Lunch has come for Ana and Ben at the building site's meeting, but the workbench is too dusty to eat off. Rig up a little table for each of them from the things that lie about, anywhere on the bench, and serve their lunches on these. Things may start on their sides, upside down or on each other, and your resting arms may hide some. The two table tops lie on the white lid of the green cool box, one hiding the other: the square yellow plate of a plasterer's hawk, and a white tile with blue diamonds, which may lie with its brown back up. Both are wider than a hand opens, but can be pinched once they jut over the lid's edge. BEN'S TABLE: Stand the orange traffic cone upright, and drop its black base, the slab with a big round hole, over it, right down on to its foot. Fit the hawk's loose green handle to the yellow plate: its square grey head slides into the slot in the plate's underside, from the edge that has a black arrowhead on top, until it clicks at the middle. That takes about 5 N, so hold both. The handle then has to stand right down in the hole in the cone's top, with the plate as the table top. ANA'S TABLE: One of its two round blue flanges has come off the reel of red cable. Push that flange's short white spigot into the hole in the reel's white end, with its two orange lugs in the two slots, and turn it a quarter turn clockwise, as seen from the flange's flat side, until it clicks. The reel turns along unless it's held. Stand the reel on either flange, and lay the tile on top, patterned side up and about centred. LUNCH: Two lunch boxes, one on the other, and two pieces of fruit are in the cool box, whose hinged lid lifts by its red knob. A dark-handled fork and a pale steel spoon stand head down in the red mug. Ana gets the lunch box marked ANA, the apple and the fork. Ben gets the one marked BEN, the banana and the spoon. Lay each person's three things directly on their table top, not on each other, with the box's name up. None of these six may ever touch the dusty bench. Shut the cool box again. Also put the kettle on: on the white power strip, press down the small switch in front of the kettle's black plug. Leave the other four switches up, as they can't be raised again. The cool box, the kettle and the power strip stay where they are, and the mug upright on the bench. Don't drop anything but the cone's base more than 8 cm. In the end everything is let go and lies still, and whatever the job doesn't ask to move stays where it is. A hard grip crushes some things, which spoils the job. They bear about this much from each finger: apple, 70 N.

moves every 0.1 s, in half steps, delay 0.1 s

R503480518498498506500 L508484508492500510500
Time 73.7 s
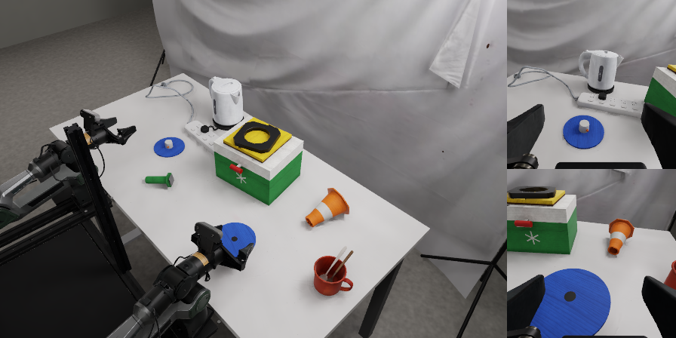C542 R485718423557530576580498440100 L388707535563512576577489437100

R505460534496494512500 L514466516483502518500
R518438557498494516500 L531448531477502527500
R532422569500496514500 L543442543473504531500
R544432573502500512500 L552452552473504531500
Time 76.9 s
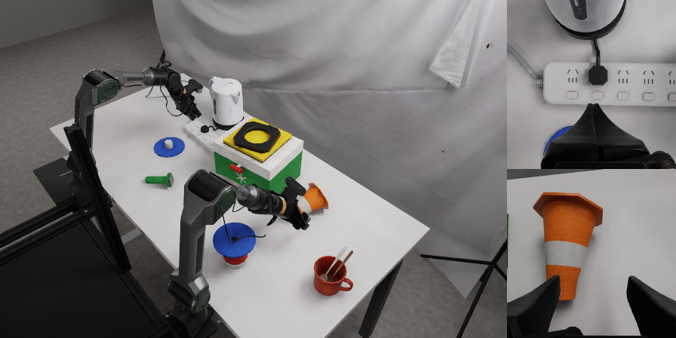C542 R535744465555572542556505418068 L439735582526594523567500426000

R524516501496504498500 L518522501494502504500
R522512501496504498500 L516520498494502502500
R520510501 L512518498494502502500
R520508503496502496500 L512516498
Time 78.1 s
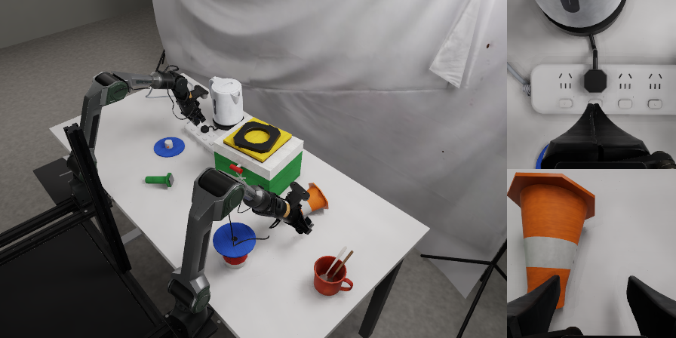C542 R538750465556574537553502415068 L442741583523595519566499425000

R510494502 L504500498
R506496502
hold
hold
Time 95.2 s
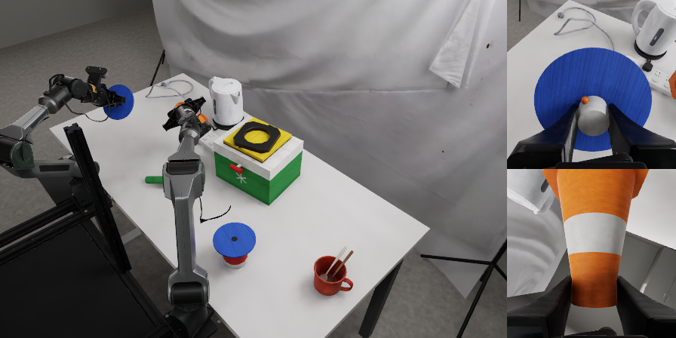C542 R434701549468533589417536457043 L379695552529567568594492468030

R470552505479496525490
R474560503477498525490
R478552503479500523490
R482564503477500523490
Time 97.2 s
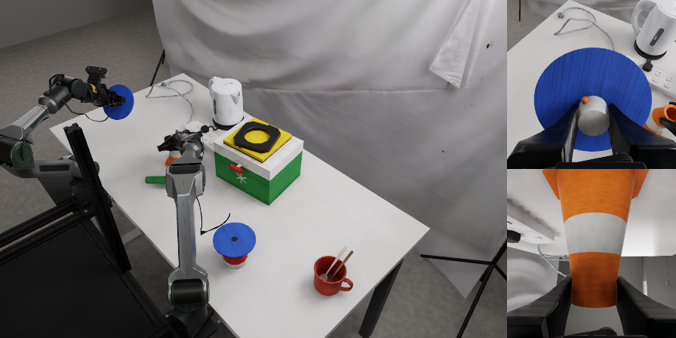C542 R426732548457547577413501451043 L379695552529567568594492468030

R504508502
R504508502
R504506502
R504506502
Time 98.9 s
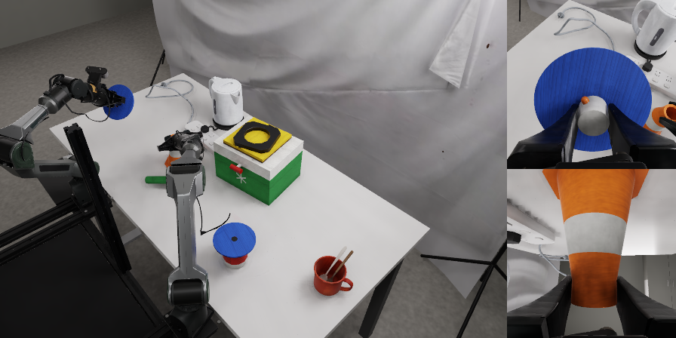C542 R427732548458547577412500452048 L379695552529567568594492468030

R500502500500500500514
R496490500
R492484502
R492486500
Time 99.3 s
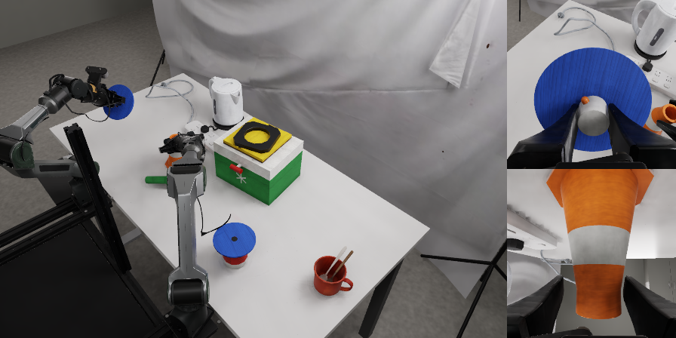C542 R428734548458548577412499453061 L379695552529567568594492468030

R505474476
R519460453
R519464457
R521458463506490490500
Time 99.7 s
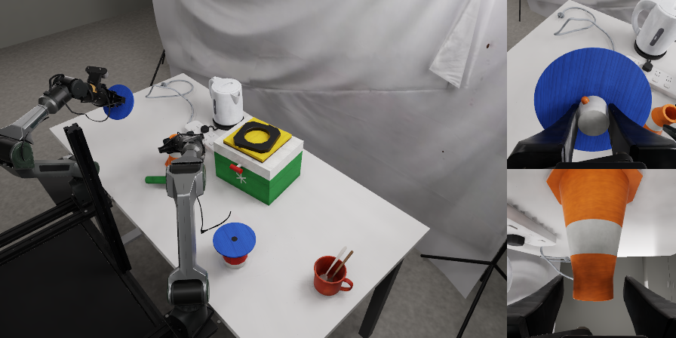C542 R429729543458547578412500453061 L379695552529567568594492468030

R517454465511480480500
R507452468515472470500
R503454474517468465500
R501462478517466463500
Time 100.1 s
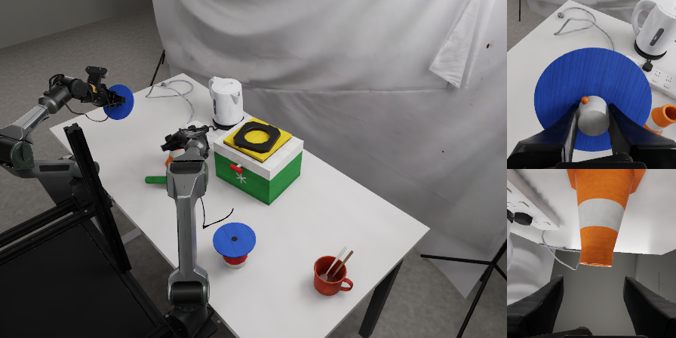C542 R431721539455547576419514444061 L379695552529567568594492468030

R503464480517466461500
R507462482517468461488
R511460482517470459488
R515462480517470459493
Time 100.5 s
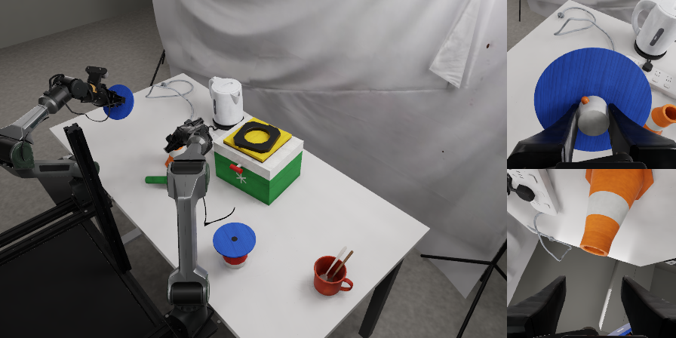C542 R432716537451550572435534432050 L379695552529567568594492468030

R519466481517470457500
R523470481515472456500
R527472481513472454500
R531476481513474454500
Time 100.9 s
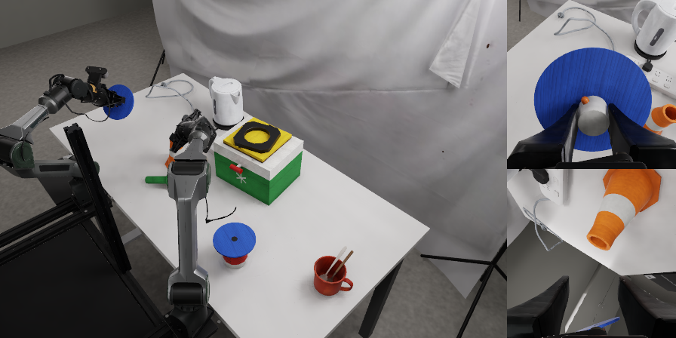C542 R434712534451555568456551426050 L379695552529567568594492468030

R535478479513474452500
R539480481511476452500
R541480481509478452500
R545482481510478450500
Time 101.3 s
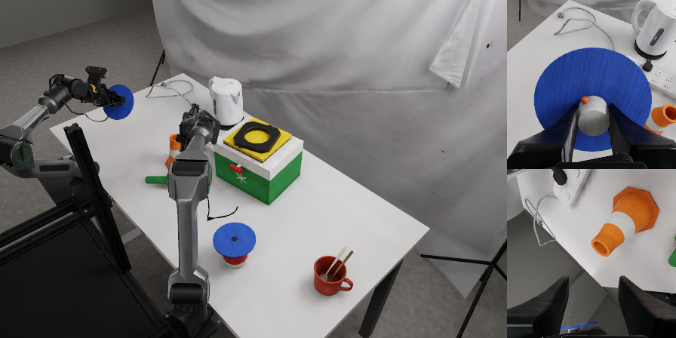C542 R439709531456563565480563425050 L379695552529567568594492468030

R549482481510478450500
R553484482508480448500
R555484484508482448500
R559484484506482448500
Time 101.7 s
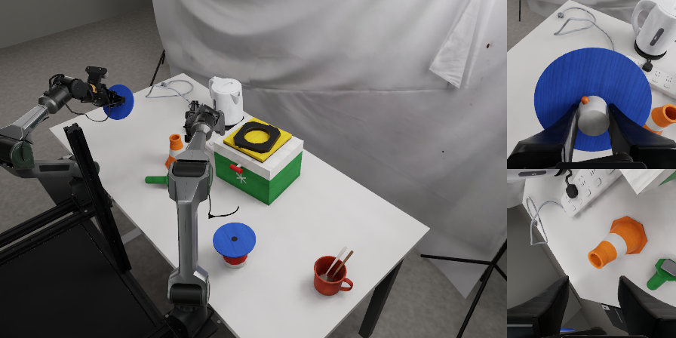C542 R446707528466570563505568427050 L379695552529567568594492468030

R563484484506482448500
R566486486504484448500
R568484486504484448500
R568484488504484446500
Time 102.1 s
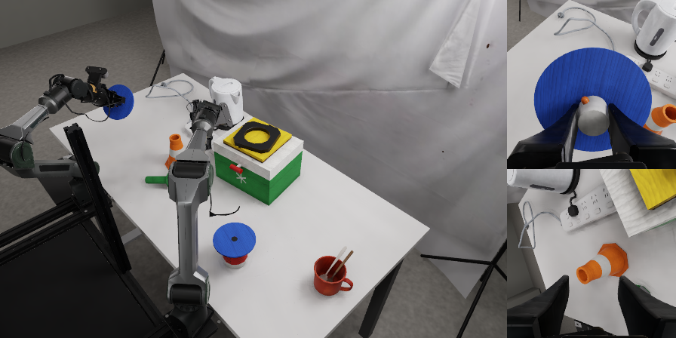C542 R455706526479576561530565430050 L379695552529567568594492468030

R568484488504484446500
R568484490502486446500
R570484490502486446500
R568484492500486446500
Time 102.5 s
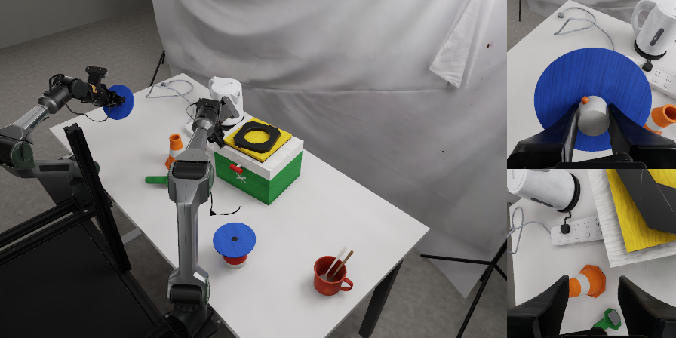C542 R465705524496579561552554434050 L379695552529567568594492468030

R568484494500486446500
R564486498500484448500
R562488500500484448500
R544488501501488464500
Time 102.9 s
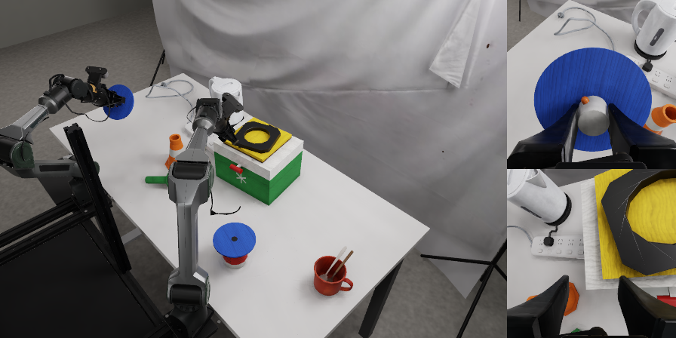C542 R474704523511579560570537439050 L379695552529567568594492468030

R538492507501488464500
R534498507499486464500
R530502507499486466500
R526506509499486468500
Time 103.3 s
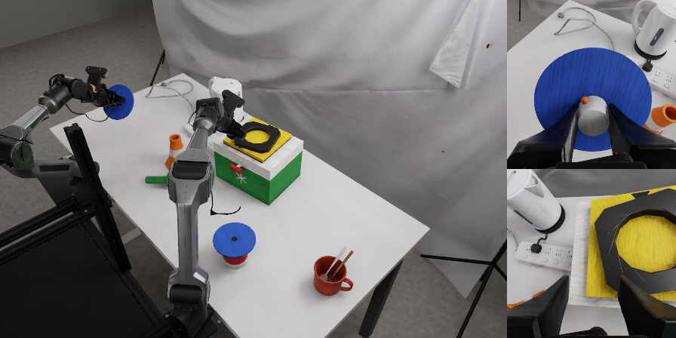C542 R479703524521576561579524443050 L379695552529567568594492468030

R520510511497486472500
R518510513497484472500
R514510510497486474500
R514514512497486474500
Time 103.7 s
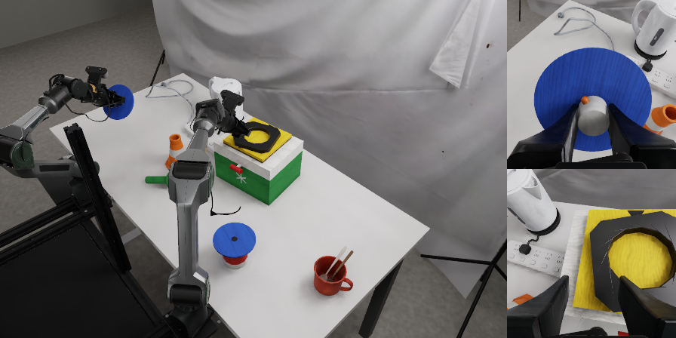C542 R483703525527573563585513449050 L379695552529567568594492468030

R516516512497486472500
R512516510497488476500
R506514508496490484500
R500510506498494492500
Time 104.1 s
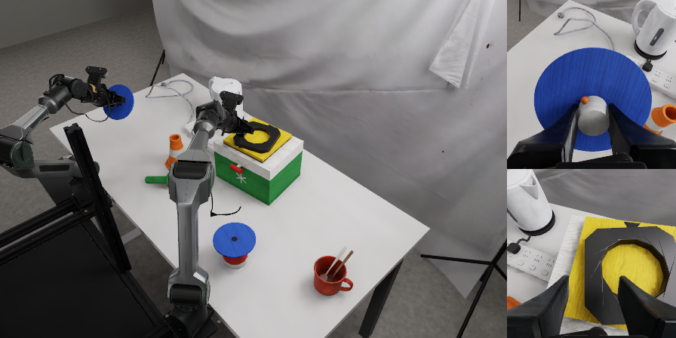C542 R485704526531571563588503453050 L379695552529567568594492468030

R498510504498496496500
R496510504
R498510504
R498508504
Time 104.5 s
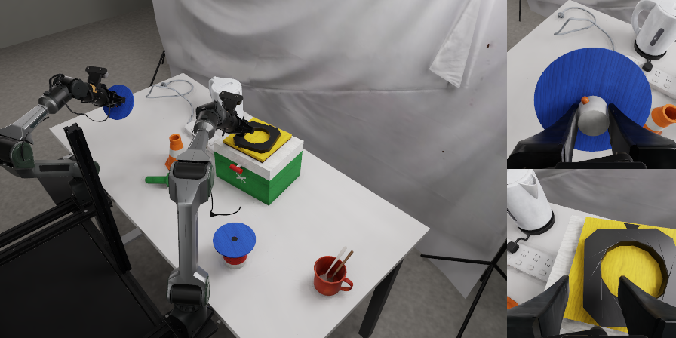C542 R485704526531571563588503453050 L379695552529567568594492468030

R498506502
hold
hold
hold
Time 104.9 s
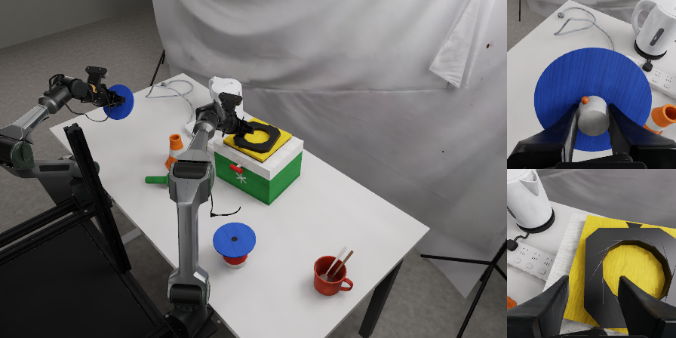C542 R485705526531571563589501454050 L379695552529567568594492468030

hold
R508516516
R515534532
R523544543500500498500
R527542545
R523520531
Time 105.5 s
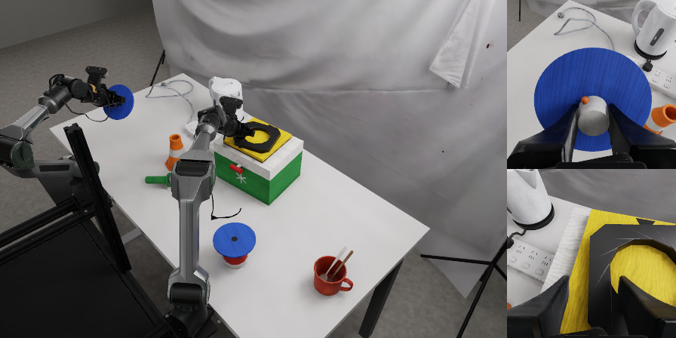C542 R486713531531572562590500455050 L379695552529567568594492468030

R516504516
R510494506
R508492502
R506492502
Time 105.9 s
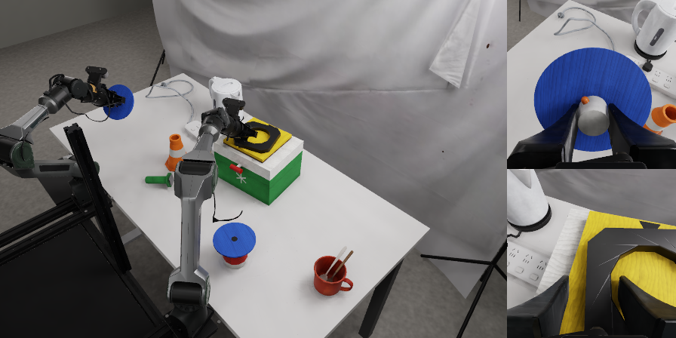C542 R487715533532571563590499455050 L379695552529567568594492468030

R506492502
R506492502502502502461
R506494500500500502461
R502498500500500502475
R496504498498500502486
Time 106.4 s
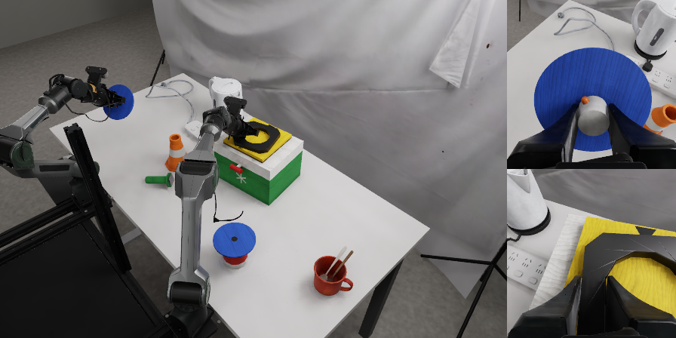C542 R489714534532571563589500455026 L379695552529567568594492468030

R496502500500500502486
R496502500500500502486
R496470498
R498438498
R498414496
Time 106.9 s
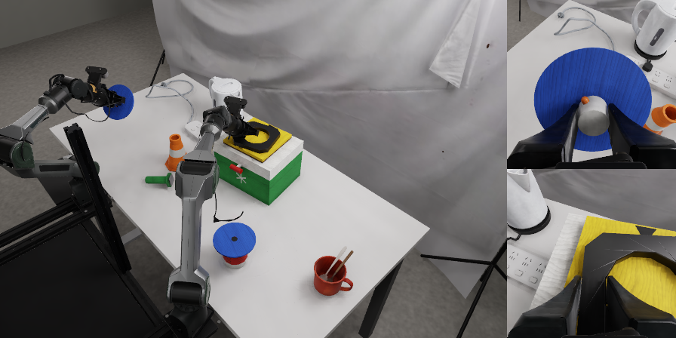C542 R488712533531573562589501454026 L379695552529567568594492468030

R500396496
R502416498504498494490
R502448498504498494490
R502476498502498494490
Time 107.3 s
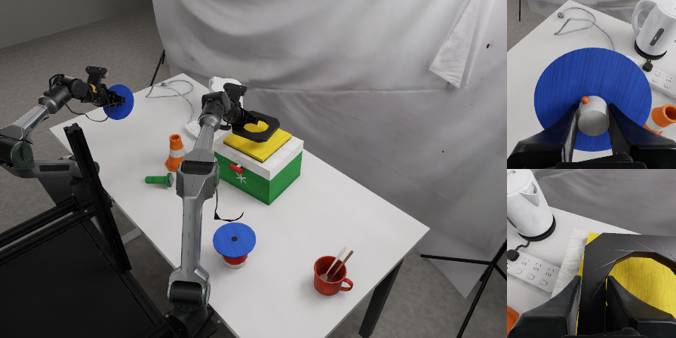C542 R488701533530572562589502454026 L379695552529567568594492468030

R502486500
R502484500
R504480500504498494490
R504478502504498496490
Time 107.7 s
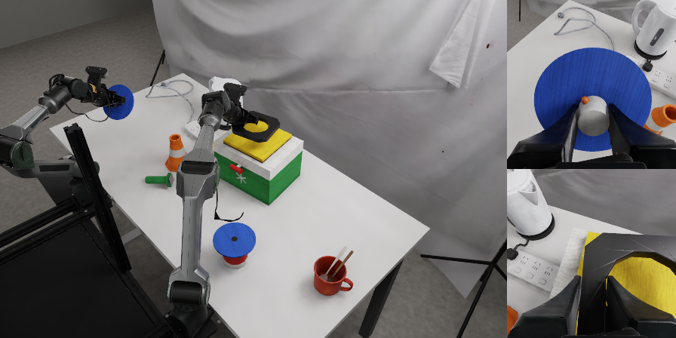C542 R488702533530573561589501454026 L379695552529567568594492468030

R504480502
R502482500
R500492500
R500494500
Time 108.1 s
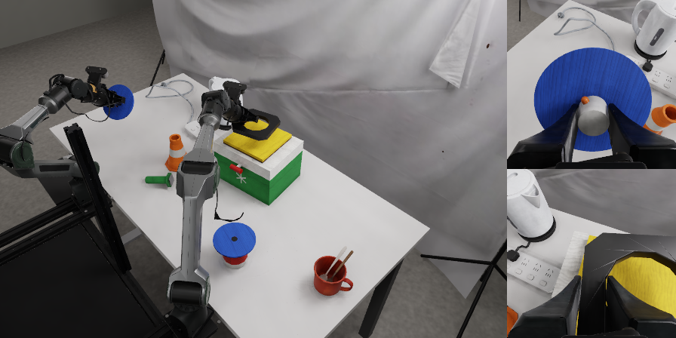C542 R488700534531572562589501455026 L379695552529567568594492468030

R502494500
R502496500
R500496500
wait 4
R484506502496490498490
R468512503492480496490
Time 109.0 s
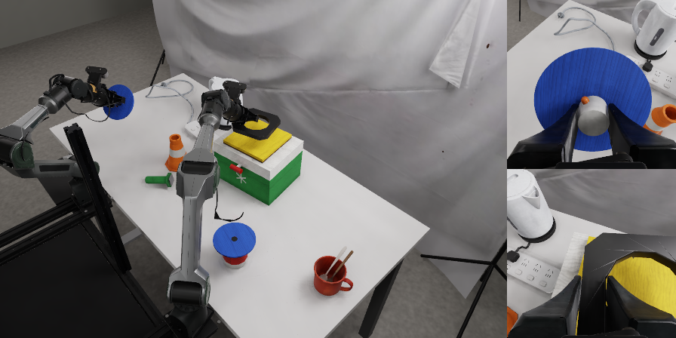C542 R488700534531572562590500456026 L379695552529567568594492468030

R448520504488468494490
R430528508486460494490
R420534508484454494490
R416536505484452494490
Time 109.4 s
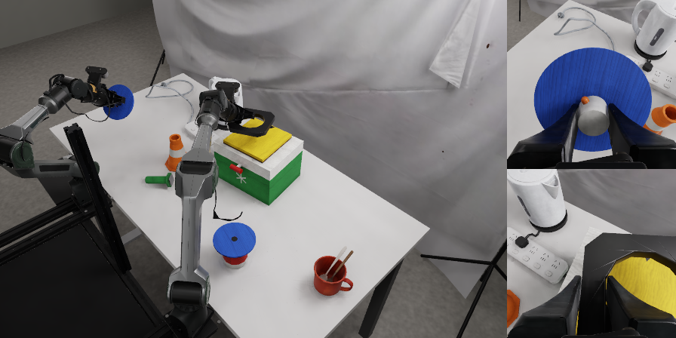C542 R480701534522574564596494474026 L379695552529567568594492468030

R416538503486452494490
R414542503486452496490
R412542503490452498490
R408540503492452498490
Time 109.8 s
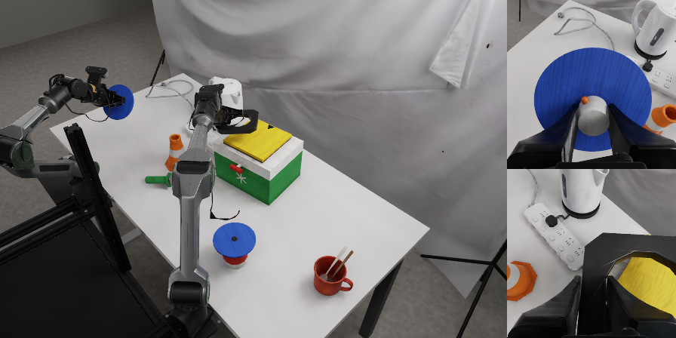C542 R468704535508577564599489501026 L379695552529567568594492468030

R406544503494452500490
R402540505496452502490
R430532504496466502490
R428534504498468504490
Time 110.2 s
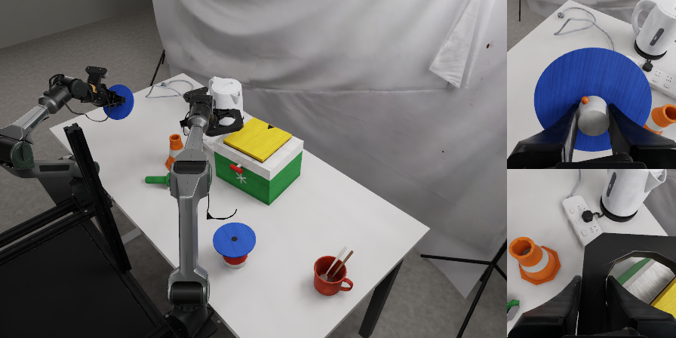C542 R454708534493578563596488526026 L379695552529567568594492468030

R422538504498466506490
R434536504498470506490
R422540504500470508490
R414544505502468510490
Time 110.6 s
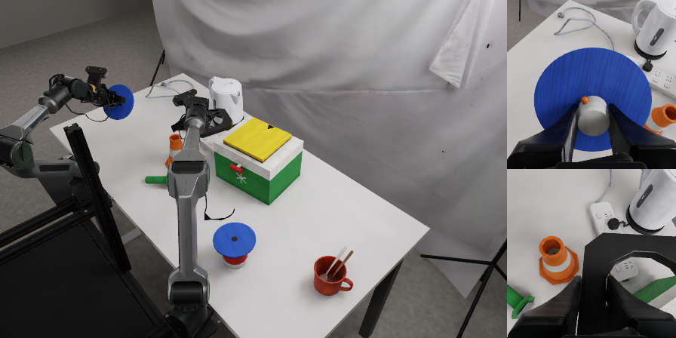C542 R445711535482577561590488542026 L379695552529567568594492468030

R420540506502470510490
R414542505502472514490
R412544503502472516490
R408544505504472516490
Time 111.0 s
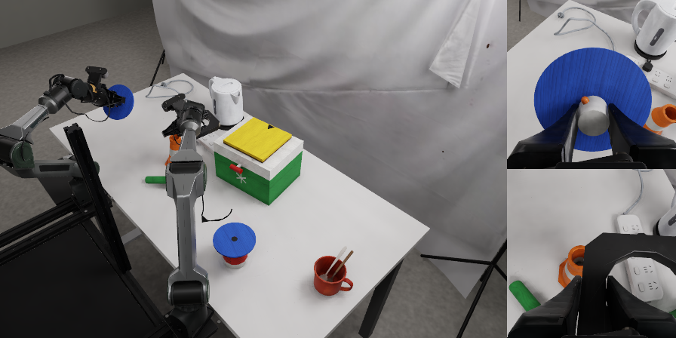C542 R433715535469574559582490556026 L379695552529567568594492468030

R406548505503476520490
R408552505503480522490
R420548506503484520490
R444554504500490516490
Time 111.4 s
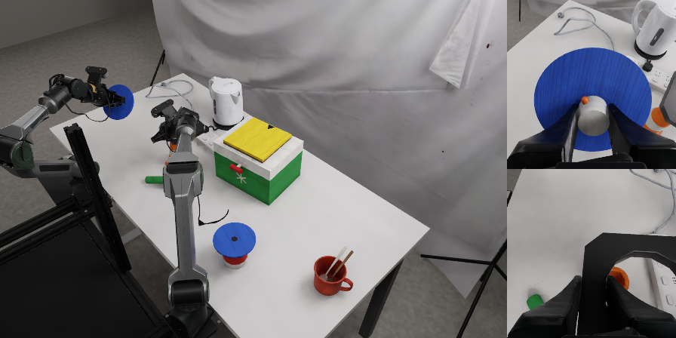C542 R419720536455568558575494566026 L379695552529567568594492468030

R468558503498496512490
R482556501496500508490
R490548500496500506490
R494542500496500506490
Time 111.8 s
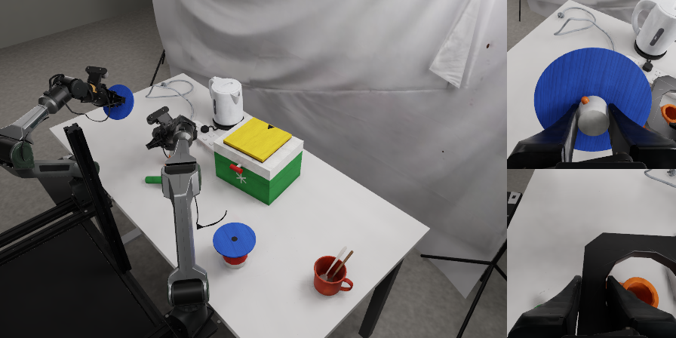C542 R415727537452567557574495567026 L379695552529567568594492468030

R494538498496500506490
R494536498496502506490
R494536498496502506490
R494538498494502506490
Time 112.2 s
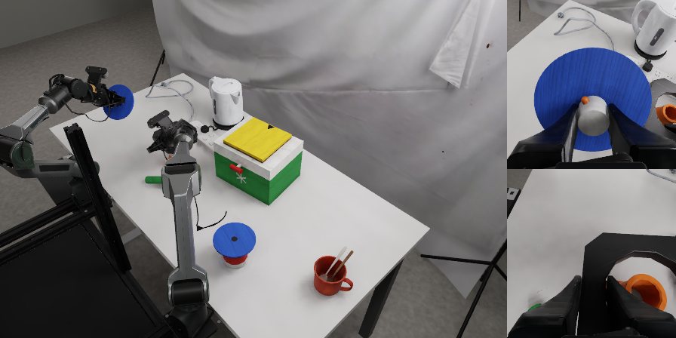C542 R415730537452566557573495568026 L379695552529567568594492468030

R494538498494502506490
R494536496494500506490
R494530496494500506490
R494522496494500506490
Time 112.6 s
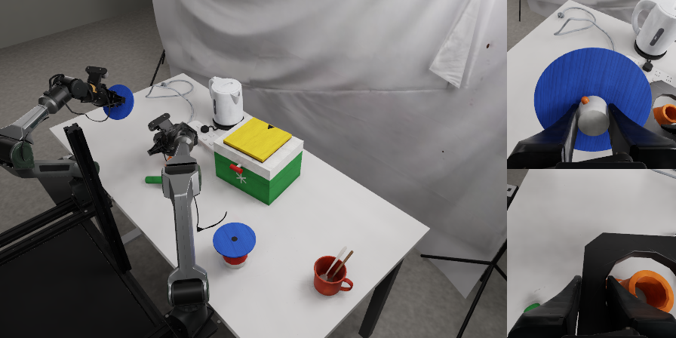C542 R415732537451566557573495568026 L379695552529567568594492468030

R494518496494502506490
R494518496494502506490
R494518496494502506490
R496516496496502504490
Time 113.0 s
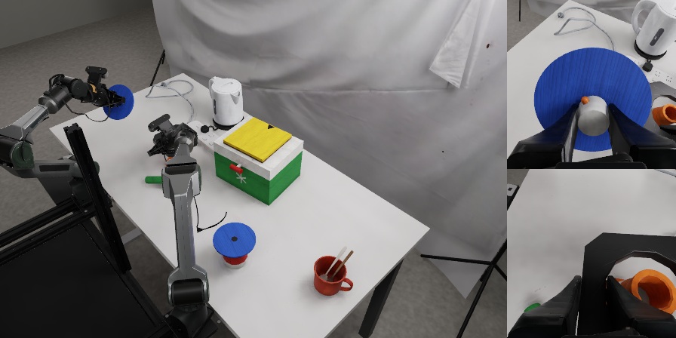C542 R414733537451566557573496568026 L379695552529567568594492468030

R498512496
R498506498
hold
hold
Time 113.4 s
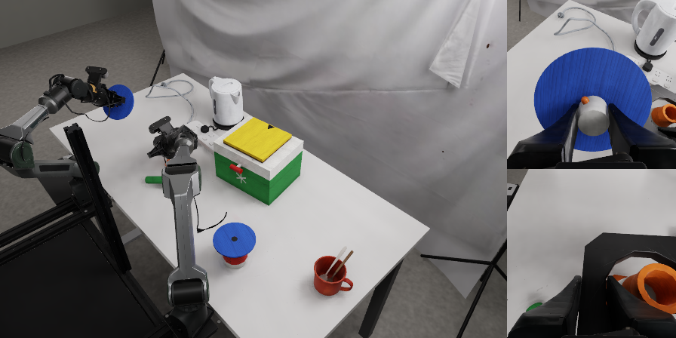C542 R414735536451567556574499567026 L379695552529567568594492468030

hold
R500498500500500500514
R500498500500500500509
R500498500500500500505
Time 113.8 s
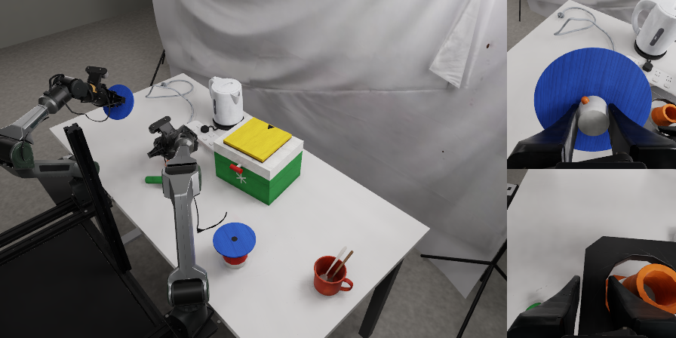C542 R415735537451566557574498567036 L379695552529567568594492468030

hold
hold
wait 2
R500472498
R500444496
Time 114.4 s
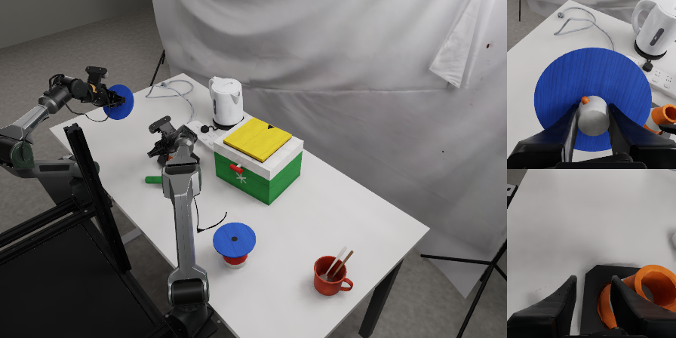C542 R414734537451566557574498567035 L379695552529567568594492468030

R510424484494506510500
R521418471489510518500
R523442473487510518500
R535460465483516522500
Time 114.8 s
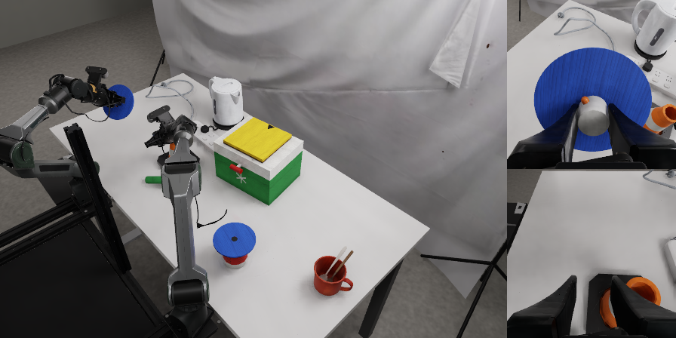C542 R416719534449563558576503565035 L379695552529567568594492468030

R539472455479520529500
R542474445477522535500 L524504493498512500490
R542468443477524537500 L548508485498524498490
R538468445479524535495 L573512476498536498490
